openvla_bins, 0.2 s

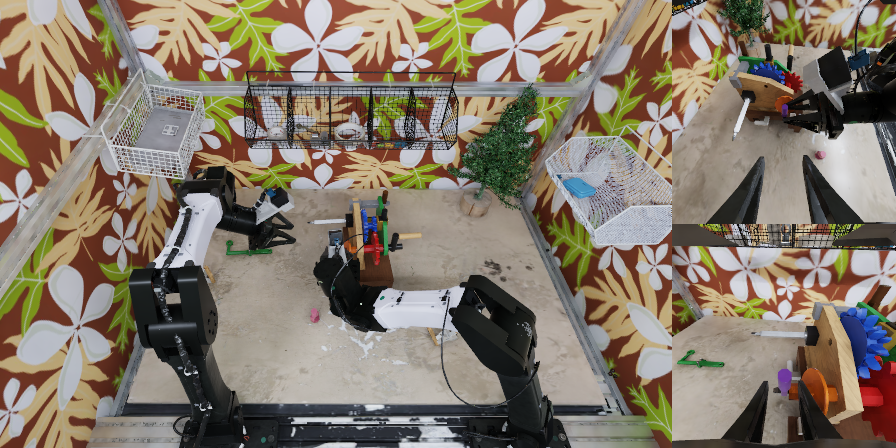R -4 67 881, -10 -56 82, 99 -9 6, 31. L -110 22 817, 81 24 53, 18 76 -62, 36. Camera 874, 0 -64 -77

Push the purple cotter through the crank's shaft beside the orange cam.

128 128 128 128 128 128 90 128 128 128 128 128 128 101
